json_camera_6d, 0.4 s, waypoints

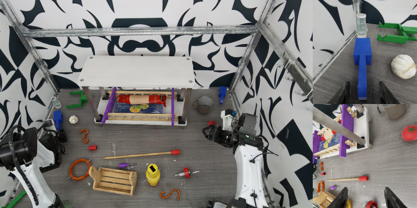R 229 124 798, -40 -5 91, 84 39 39, 57. L -531 136 1000, -30 -51 81, 95 -24 20, 45. Camera 889, -1 -63 -77
{"right": {"position": [0.229, 0.124, 0.798], "rotation": [0.373, -0.921, 0.113, 0.837, 0.386, 0.388], "gripper": 0.057}, "left": {"position": [-0.531, 0.136, 1.000], "rotation": [-0.098, -0.827, -0.553, 0.950, -0.243, 0.195], "gripper": 0.045}}

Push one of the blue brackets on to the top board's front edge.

{"right": {"position": [0.258, 0.127, 0.774], "rotation": [0.204, -0.976, 0.075, 0.967, 0.213, 0.141], "gripper": 0.058}, "left": {"position": [-0.536, 0.129, 0.996], "rotation": [-0.092, -0.806, -0.584, 0.947, -0.252, 0.199], "gripper": 0.044}}
